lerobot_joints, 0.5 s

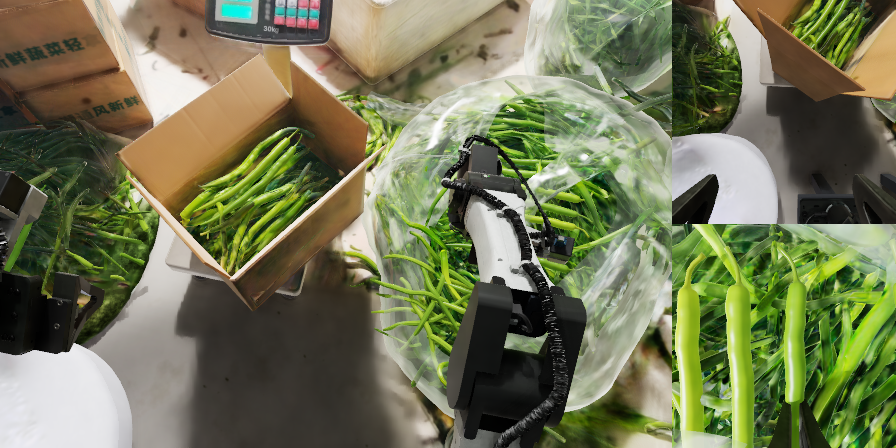R joints 0 137 107 -54 38 101, 476 -248 210, 8 -62 -78, -97 13 -20, 6. L joints 49 82 102 -93 21 45, 216 308 491, 45 -3 -89, 1 -100 3, 94. Camera 140 -4 932, 42 8 -90, 19 -98 0
{"right_j1.pos": 0.4, "right_j2.pos": 137.3, "right_j3.pos": 107.0, "right_j4.pos": -54.3, "right_j5.pos": 38.1, "right_j6.pos": 100.6, "right_grip.pos": 7, "left_j1.pos": 48.9, "left_j2.pos": 81.7, "left_j3.pos": 102.0, "left_j4.pos": -92.9, "left_j5.pos": 21.0, "left_j6.pos": 44.9, "left_grip.pos": 100}

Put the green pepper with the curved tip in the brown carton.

{"right_j1.pos": 4.3, "right_j2.pos": 124.8, "right_j3.pos": 114.0, "right_j4.pos": -70.2, "right_j5.pos": 35.7, "right_j6.pos": 98.0, "right_grip.pos": 3, "left_j1.pos": 48.9, "left_j2.pos": 81.7, "left_j3.pos": 102.0, "left_j4.pos": -92.9, "left_j5.pos": 21.0, "left_j6.pos": 44.9, "left_grip.pos": 100}
